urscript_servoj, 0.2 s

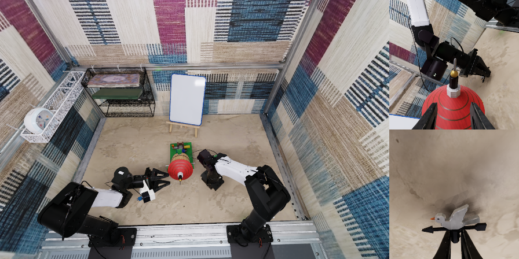R joints 35 94 55 -50 -4 83, 217 -143 26, -3 8 -100, -75 -67 -3, 9. L joints -22 86 13 73 64 63, 200 61 164, 6 -100 1, -46 -3 -89, 41. Camera -107 -65 902, 62 -1 -78, -2 -100 -1
servoj([0.6086, 1.6343, 0.9585, -0.8655, -0.0738, 1.4462]) # right
rq_move(230) # right
servoj([-0.3832, 1.4937, 0.2319, 1.2728, 1.1257, 1.0974]) # left
rq_move(141) # left

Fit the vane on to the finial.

servoj([0.6060, 1.6110, 0.9854, -0.9118, -0.0699, 1.4368]) # right
rq_move(255) # right
rq_move(140) # left
